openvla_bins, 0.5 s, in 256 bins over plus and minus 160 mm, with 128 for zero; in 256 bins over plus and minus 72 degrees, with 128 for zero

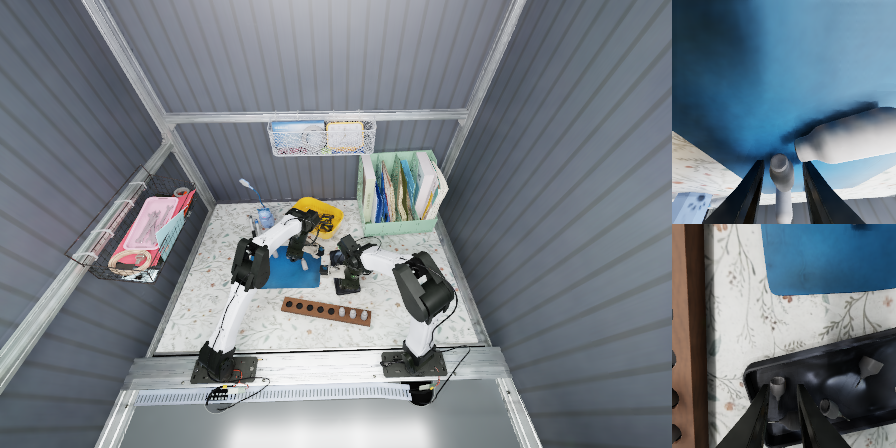R 29 234 930, -29 58 76, 8 -77 63, 27. L -181 137 1022, -28 61 74, -8 75 -65, 41. Camera 892, -1 -63 -77

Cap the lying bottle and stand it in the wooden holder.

128 128 128 128 128 128 76 127 128 128 128 128 128 113
